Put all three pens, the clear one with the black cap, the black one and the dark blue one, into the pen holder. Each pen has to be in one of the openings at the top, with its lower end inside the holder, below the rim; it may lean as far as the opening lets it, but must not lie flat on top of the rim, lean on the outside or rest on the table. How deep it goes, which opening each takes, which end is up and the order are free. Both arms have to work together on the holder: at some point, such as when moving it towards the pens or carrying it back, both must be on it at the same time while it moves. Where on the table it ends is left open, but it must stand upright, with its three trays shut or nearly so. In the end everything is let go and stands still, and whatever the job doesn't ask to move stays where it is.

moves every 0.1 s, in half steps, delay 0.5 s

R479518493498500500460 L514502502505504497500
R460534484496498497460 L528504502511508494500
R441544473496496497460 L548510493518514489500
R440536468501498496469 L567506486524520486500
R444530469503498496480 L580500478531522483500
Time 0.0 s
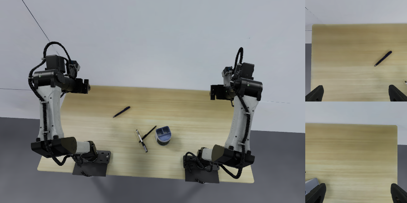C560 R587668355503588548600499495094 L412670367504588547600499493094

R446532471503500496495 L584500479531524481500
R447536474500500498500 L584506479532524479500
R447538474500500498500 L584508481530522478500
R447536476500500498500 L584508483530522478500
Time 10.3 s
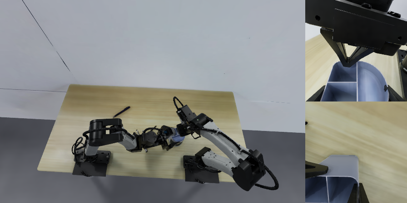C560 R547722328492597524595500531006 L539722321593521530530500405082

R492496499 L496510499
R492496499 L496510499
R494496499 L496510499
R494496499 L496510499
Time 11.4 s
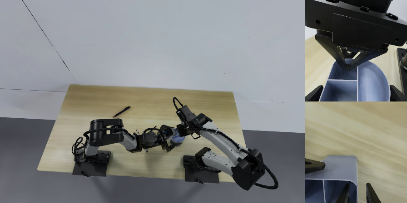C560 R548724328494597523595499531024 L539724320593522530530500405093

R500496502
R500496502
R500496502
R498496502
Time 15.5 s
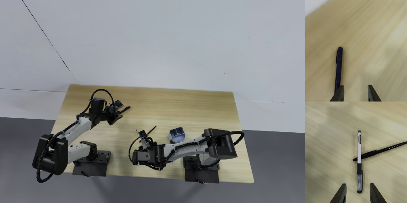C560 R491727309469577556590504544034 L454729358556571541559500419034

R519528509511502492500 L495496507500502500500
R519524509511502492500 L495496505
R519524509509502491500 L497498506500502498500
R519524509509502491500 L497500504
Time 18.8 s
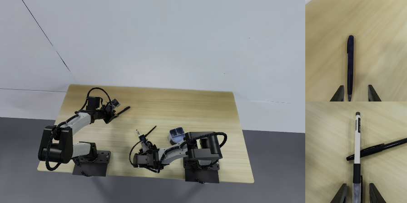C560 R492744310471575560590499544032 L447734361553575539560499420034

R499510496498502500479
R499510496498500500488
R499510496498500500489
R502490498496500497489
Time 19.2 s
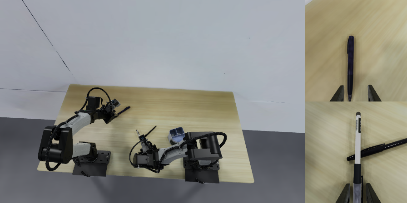C560 R492744310471575560590499544022 L447734361553575539560499420034

R506472503495500493490
R512446502493504495490
R512422498490508500490
R514402498482516511490
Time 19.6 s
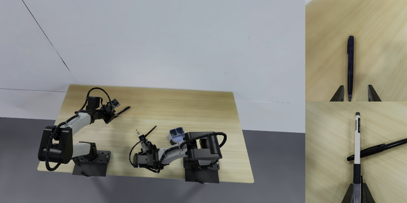C560 R491744310471575560590499544013 L447734361553575539560499420034

R522402501475524518490
R536412504468530521490
R546420505466536523490
R548422501463538527490
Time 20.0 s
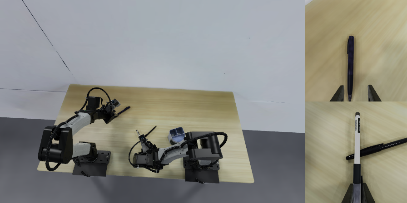C560 R492742310473576559590497544013 L447734361553575539560499420034

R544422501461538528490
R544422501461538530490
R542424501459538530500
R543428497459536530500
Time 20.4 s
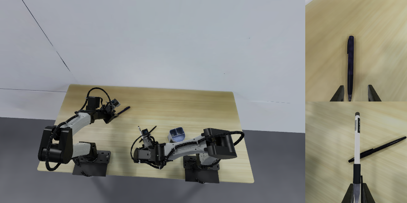C560 R494728310471578555593510534013 L447734361553575539560499420034

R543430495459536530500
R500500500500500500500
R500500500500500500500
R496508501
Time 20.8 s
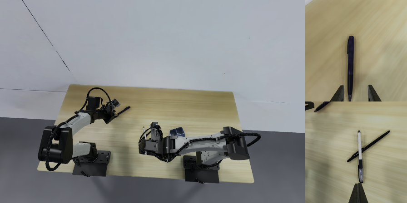C560 R500718312469582548595528514000 L447734361553575539560499420034

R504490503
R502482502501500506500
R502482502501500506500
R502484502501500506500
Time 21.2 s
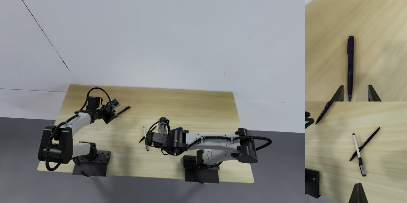C560 R504712313468585542593537497000 L447734361553575539560499420034

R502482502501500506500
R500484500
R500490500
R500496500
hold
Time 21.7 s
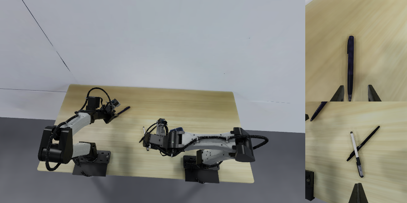C560 R504714313469585542594535498000 L447734361553575539560499420034

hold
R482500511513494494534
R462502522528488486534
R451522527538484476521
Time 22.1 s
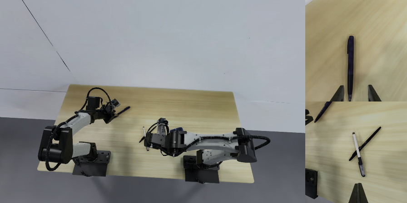C560 R504712313467584543593537498000 L447734361553575539560499420034

R442536523541480468500
R445540518537480469500
R451534517535484473500
R457526516529486480500
R462522512525488484500
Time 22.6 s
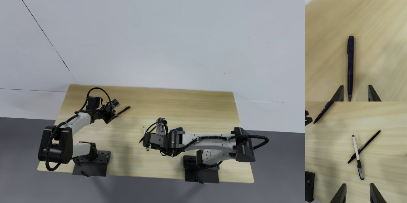C560 R503714315470583547595532502034 L447734361553575539560499420034

R468520509518492489500
R473520506516494490500
R479522503513494492500
R486522502511496494500
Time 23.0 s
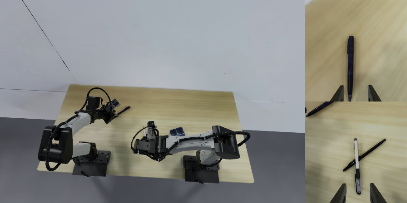C560 R497722317480580557598514515034 L447734361553575539560499420034

R488516502509496495500
R494518501507498493500
R496524499507498493500
R498526500505498491500
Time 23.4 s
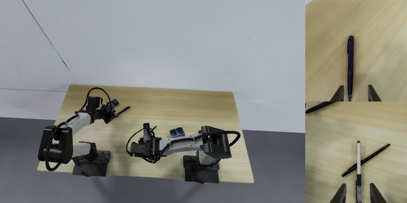C560 R494726318483577562598506519034 L447734361553575539560499420034

R500528498505498493500
R504530499505498493500
R504528499505498493500
R507526497505498491500
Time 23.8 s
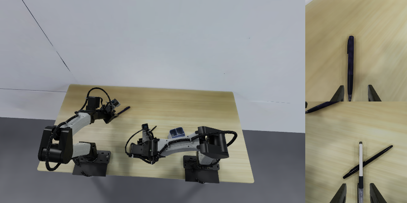C560 R493727318483576563598505520034 L447734361553575539560499420034

R507522497504498490500
R507520497503498492500
R507520497503498492500
R507520497503498492500
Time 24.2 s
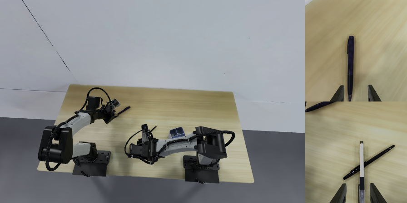C560 R493729318483575564598505520034 L447734361553575539560499420034

R506518499503498492500
R504510499503498494500
hold
hold
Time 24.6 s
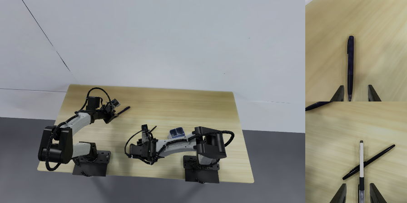C560 R493729318484575564598504520034 L447734361553575539560499420034

hold
hold
hold
R497514508500502502494
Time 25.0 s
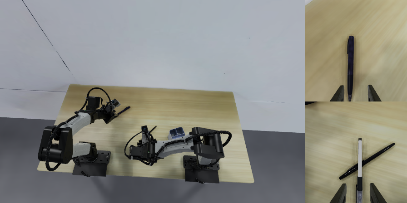C560 R493732318486575564598501521034 L447734361553575539560499420034

R494524513501504504494
R498542516501504504500
R500552516
R500550514500504502500
R500542514
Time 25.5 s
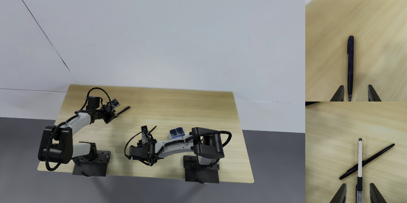C560 R493732318485575565598501521033 L447734361553575539560499420034

R498526512500506502500
R502516510
R502508510
R502504510
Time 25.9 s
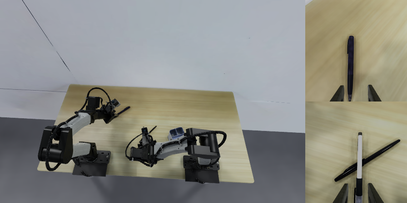C560 R494739318486575565598499522029 L447734361553575539560499420034

R501504504498502500495
R500504498498500500495
R502504498498500500494
R502504500
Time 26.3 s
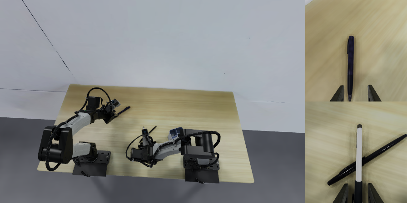C560 R494744319487575565598499522029 L447734361553575539560499420034

R504504503498502500478
R504504503498502498480
R504504503498502498489
R504504503498502498489
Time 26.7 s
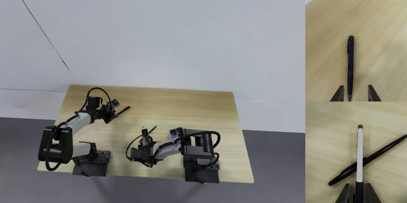C560 R494744319486574566598499521023 L447734361553575539560499420034

R509464505496506499489
R513424506494508499490
R516402500487514508490
R512388498479520521490
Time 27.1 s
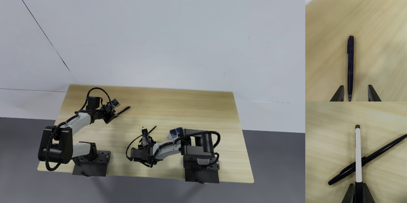C560 R494744319486574566598499521013 L447734361553575539560499420034

R525396496471528530490
R538412492465532529490
R546420491463536533490
R544420489460538534490
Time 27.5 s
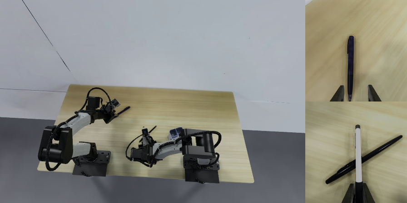C560 R495741319488575565598497521013 L447734361553575539560499420034

R542422488460538538490
R540422488460538538490
R541426486460536538490
R539426484459536540490
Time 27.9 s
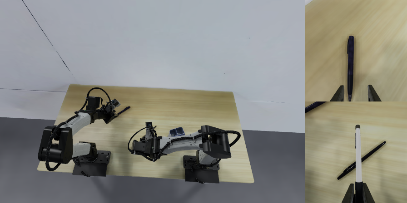C560 R498726319486579559599511509013 L447734361553575539560499420034

R537428483459534540490
R535428483459534540490
R533430481459534540490
R533432481459532542490
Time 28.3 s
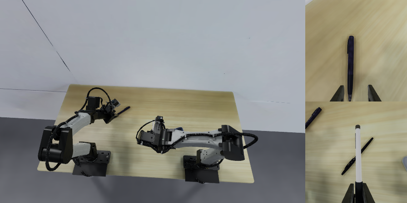C560 R504716320482585549596527489013 L447734361553575539560499420034

R534434479461532543490
R532434479461532545490
R530436476461530545490
R528436476460528546490
